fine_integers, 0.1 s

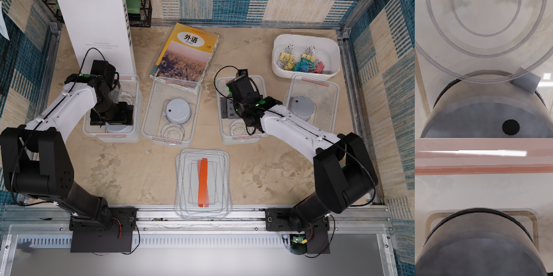R 370 -121 71, 52 5 -86, 9 -100 -1, 83. L 308 280 56, 0 -1 -100, 1 -100 1, 82. Camera 1 3 877, 30 -2 -96, 0 -100 3
36994,-12123,7057,-29954,-1298,-8366,8323,30807,28048,5551,31354,178,-52,8172

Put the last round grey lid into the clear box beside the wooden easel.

37227,-12191,5863,-30113,-1476,-8087,7854,30692,27946,4968,31376,45,11,7621
